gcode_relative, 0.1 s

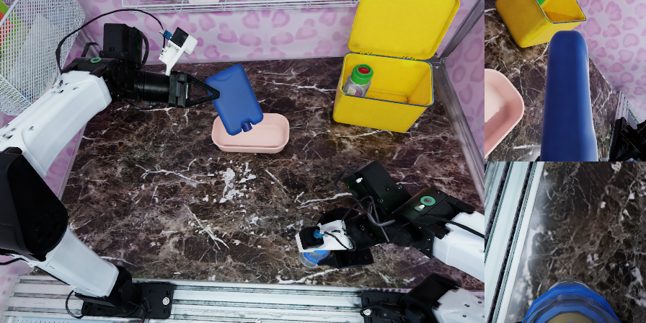R 109 -114 94, -13 58 -81, 98 19 -2, 53. L 386 107 250, 13 -92 -36, -60 -36 71, 25. Camera -4 -8 699, 46 9 -88, 4 -100 -8

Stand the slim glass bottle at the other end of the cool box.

T1 G91 G1 X0.7 Y-0.3 Z2.5 A0.0 B0.0 C0.0 S11.6
T2 G91 G1 X0.0 Y0.0 Z0.0 A0.0 B0.0 C0.0 S0.0
